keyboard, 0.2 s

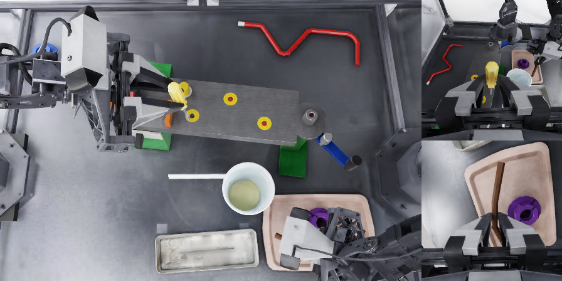R 192 731 2, -17 99 4, 25 0 97, 9. L -53 477 204, 88 46 10, 10 2 -99, 17. Camera 794, -1 96 29, 100 1 0

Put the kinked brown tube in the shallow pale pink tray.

R> d1 f12 x9 L> x17
